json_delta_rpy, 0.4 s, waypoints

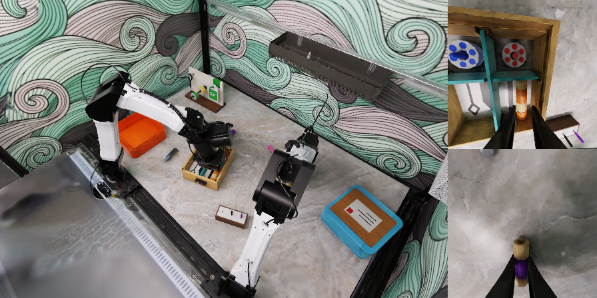R 447 -180 15, 18 17 -97, 69 -73 0, 19. L 265 35 65, 20 -12 -97, 35 -92 19, 26. Camera -96 -360 821, 46 44 -77, 69 -72 0

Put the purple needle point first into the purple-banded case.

{"right": {"position": {"x": -0.8, "y": 0.2, "z": -0.1}, "rotation": {"roll": 0.1, "pitch": -0.1, "yaw": 0.2}, "grip": 0.10}, "left": {"position": {"x": 0.2, "y": -0.2, "z": 21.3}, "rotation": {"roll": -1.4, "pitch": -1.2, "yaw": 0.0}, "grip": 0.27}}
